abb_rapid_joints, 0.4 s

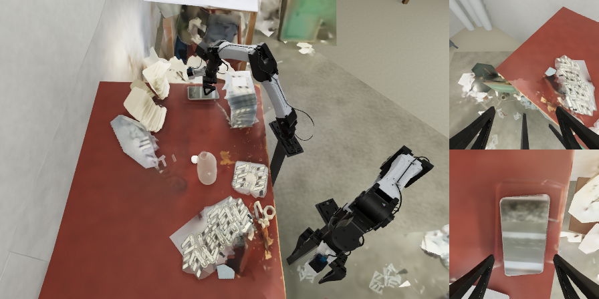R joints -58 126 107 -59 -12 -41, 283 -618 75, 29 -7 -96, -28 -96 -1, 94. L joints 20 63 72 -56 0 0, 279 333 278, 65 24 -72, 34 -94 -1, 94. Camera 535 353 1079, -18 -49 -85, -94 35 0
T_ROB_R: MoveAbsJ [-58.0,125.9,107.0,-58.8,-11.7,-40.8], vmax, fine, tool0;
T_ROB_R: g_MoveTo 94.0;
T_ROB_L: MoveAbsJ [20.5,62.6,72.5,-56.3,0.3,0.2], vmax, fine, tool0;
T_ROB_L: g_MoveTo 94.0;

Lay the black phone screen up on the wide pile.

T_ROB_R: MoveAbsJ [-58.1,127.1,105.6,-56.5,-11.8,-40.7], vmax, fine, tool0;
T_ROB_R: g_MoveTo 94.1;
T_ROB_L: g_MoveTo 94.4;
